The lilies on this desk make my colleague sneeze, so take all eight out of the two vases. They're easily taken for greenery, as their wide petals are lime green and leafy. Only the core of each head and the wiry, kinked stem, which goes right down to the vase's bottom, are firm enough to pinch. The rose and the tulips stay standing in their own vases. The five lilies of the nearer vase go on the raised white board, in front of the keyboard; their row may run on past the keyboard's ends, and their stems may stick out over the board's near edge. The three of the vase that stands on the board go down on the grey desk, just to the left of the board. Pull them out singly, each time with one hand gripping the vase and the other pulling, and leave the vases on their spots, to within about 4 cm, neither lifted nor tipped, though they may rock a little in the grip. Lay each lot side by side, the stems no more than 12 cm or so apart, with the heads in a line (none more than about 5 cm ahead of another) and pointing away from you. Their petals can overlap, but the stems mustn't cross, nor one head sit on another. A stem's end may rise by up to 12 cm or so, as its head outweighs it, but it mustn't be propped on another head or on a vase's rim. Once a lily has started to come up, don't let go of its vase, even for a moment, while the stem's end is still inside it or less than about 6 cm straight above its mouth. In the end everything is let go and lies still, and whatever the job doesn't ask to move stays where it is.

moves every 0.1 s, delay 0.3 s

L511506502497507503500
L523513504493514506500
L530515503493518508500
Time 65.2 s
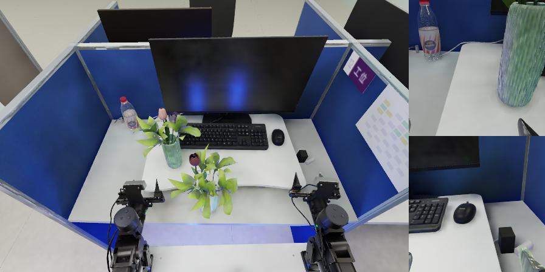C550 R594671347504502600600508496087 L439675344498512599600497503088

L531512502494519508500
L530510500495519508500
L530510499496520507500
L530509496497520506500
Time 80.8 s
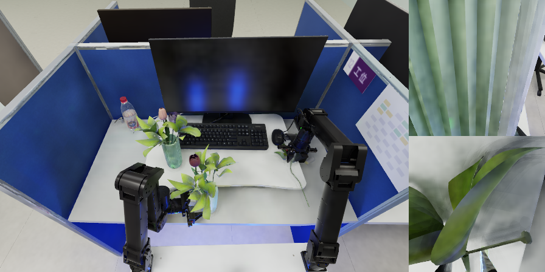C550 R594698377487598487599512496022 L500701332598514517517499402072

R499500494 L499502502
R500500496 L499502502
R500500498 L499502501
L500502501
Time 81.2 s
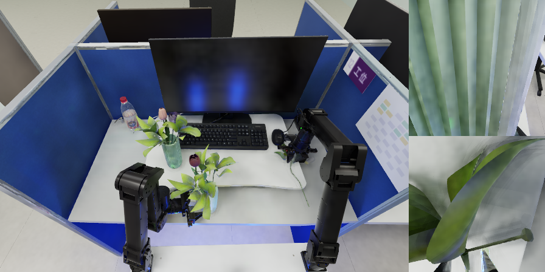C550 R594698376487598485599513496023 L500701332598514517517499402072

L500502501
L499502501
L499502502
L499502502
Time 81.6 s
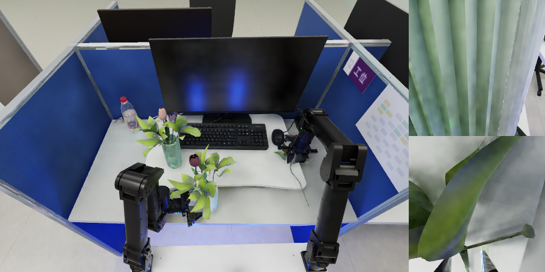C550 R594698375486598484599513495023 L500701332598514517517499402072

L499502501
R500479499506499501500 L500502501
R501458498511498502500 L500502501
R492457489515496503500 L499502501
R484471480516495504500 L499502502
R481484481514495504500 L499502501
R479488484514496503500 L499502501
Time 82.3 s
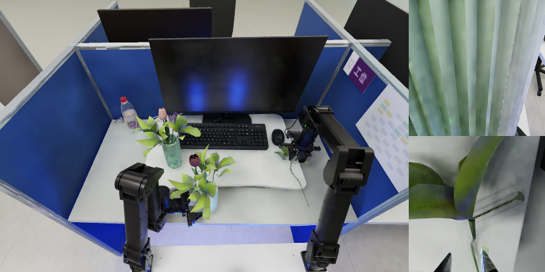C550 R593687373484599495599515497023 L500701332598514517517499401072

R476491481515496503500 L499502501
R473492478515496503500 L500502501
R473492479516497503500 L500502501
R474492479515497504500 L499502501
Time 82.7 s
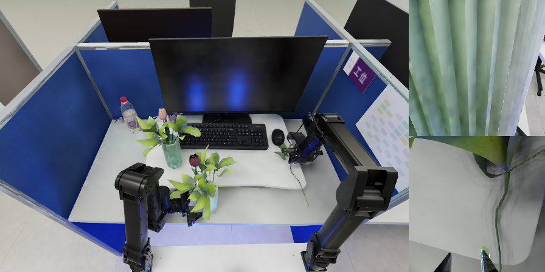C550 R586682364480598507598519504023 L500701332598514517517499401072

R474492479515498504500 L499502502
R473492479515498504500 L499502501
R473492479516498504500 L499502501
R476492480515498503500 L500502501
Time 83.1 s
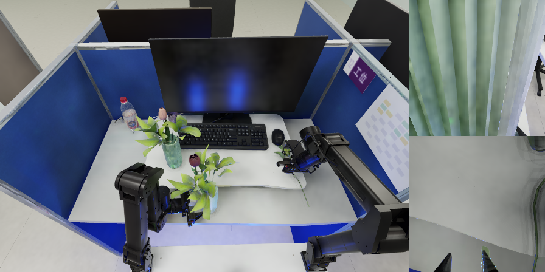C550 R575679352475593525596522514023 L500701332598514517517499401072

R476491480516498503500 L500502501
R475491481516498503500 L499502501
R477492484515499503500 L499502502
R476492485515500504500 L499502502
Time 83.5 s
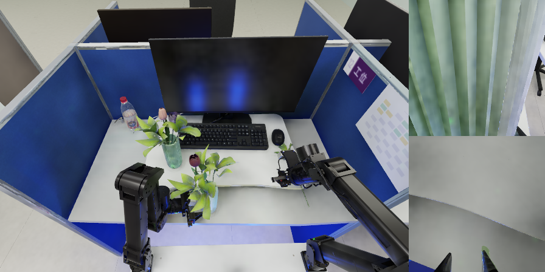C550 R566677343469587538595524522023 L500701332598514517517499401072

R475491483517500504500 L499502501
R479490487515500504500 L500502501
R478490489516501505500 L500502501
R474489487518500505500 L499502501
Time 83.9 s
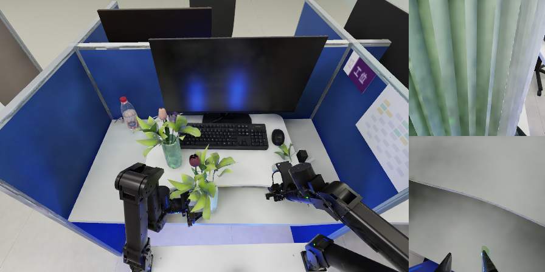C550 R556675333463578551592523532023 L500701332598514517517499401072

R480490490515501505500 L499502502
R480488492516502506500 L499502502
R474488488518501507500 L499502501
R480489493514501506500 L500502501
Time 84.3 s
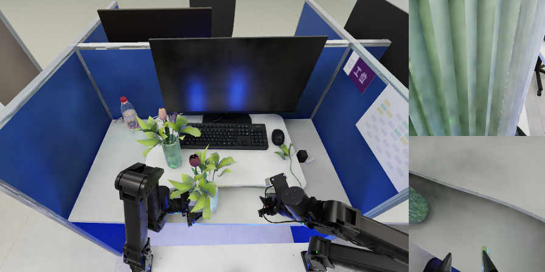C550 R547673326457566562589519541023 L500701332598514517517499401072

R481488494515501507500 L500502501
R475487490519500507500 L499502502
R469487488521498508500 L499502502
R470484490521499509500 L499502501
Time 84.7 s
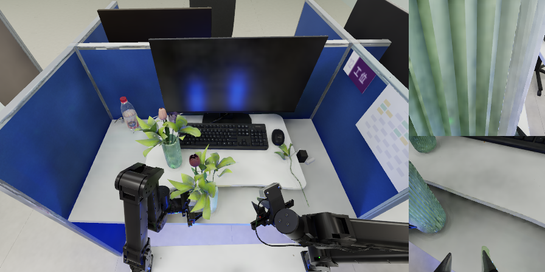C550 R539671320452552571587516547023 L500701332598514517517499401072

R472483491520499508500 L499502501
R475484491519499508500 L500502501
R478485492517499507500 L500502501
R481485493515499507500 L499502501
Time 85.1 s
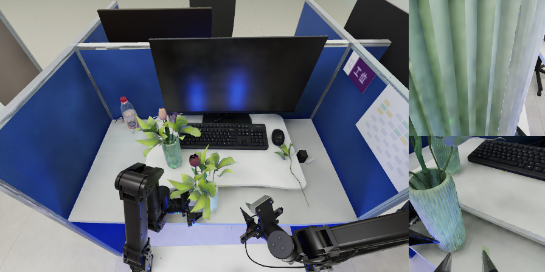C550 R527669315445531578583509555023 L500701332598514517517499401072

R490487497509500506500 L499502502
R492488497508500506500 L499502501
R491491496508500505500 L499502501
R491492495508499504500 L500502501
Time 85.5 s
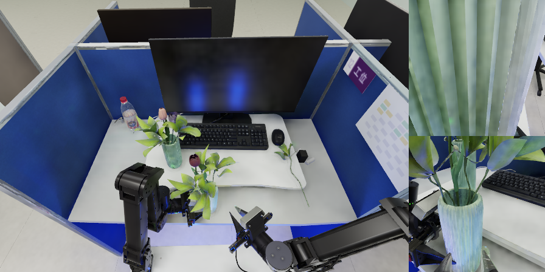C550 R518666311440511579580502560023 L500701332598514517517499401072

R493490497506500504500 L500502501
R495492497505500504500 L499502502
R495493497505500504500 L499502502
R495493497505499504500 L499502501
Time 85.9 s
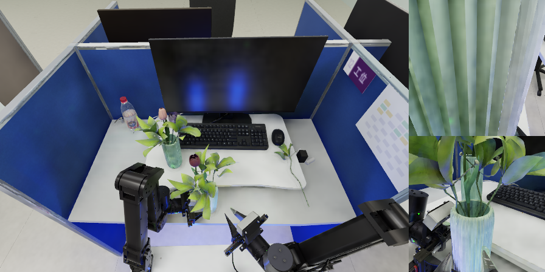C550 R514665309439502579579499561023 L500701332598514517517499401072

R495493497505499503500 L499502501
R496494497504499503500 L499502501
R499495498502500503500 L500502501
R500494499 L500502501
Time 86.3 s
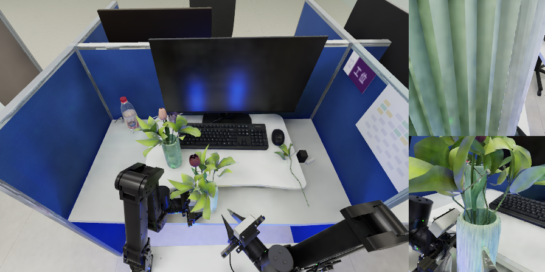C550 R512664308438496579579496562023 L500701332598514517517499401072

R501496500 L499502501
R501497500 L499502502
R501497500 L499502501
R501498500 L499502501
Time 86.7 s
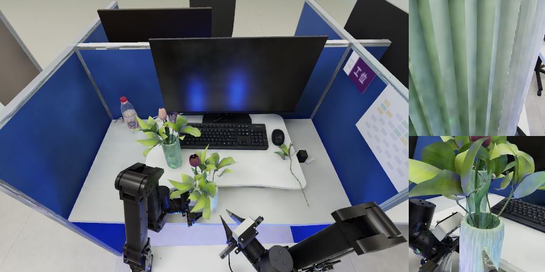C550 R511664308438494578578496562023 L500701332598514517517499401072

L499502501
L500502501
L500502501
L499502501
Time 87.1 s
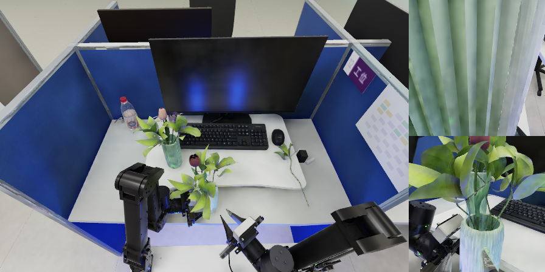C550 R511663308438494578579497562023 L500701332598514517517499401072

R491499511501496498500 L499502502
R482499523503492497500 L499502501
R475499528502491497500 L499502501
R473499527501493498500 L499502501
R479500520500496499500 L499502501
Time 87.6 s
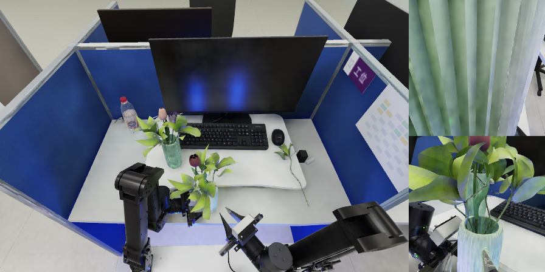C550 R509663313436493577577494564023 L500701332598514517517499401072

R479500519499497500500 L500502501
R477498522 L500502501
R484499515499498500494 L499502501
R493501504500499500494 L499502502
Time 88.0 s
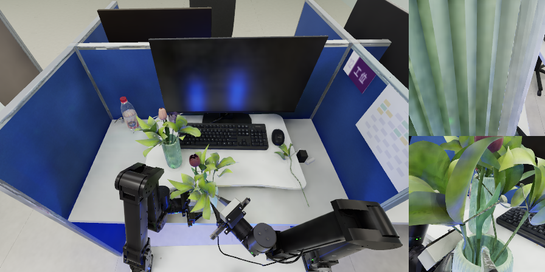C550 R502662321432494573574492567023 L500701332598514517517499401072

R498500500500499500488 L499502501
R499498500500500501490 L500502501
R499497500500500501492 L500502501
R500497501499500501495 L499502501
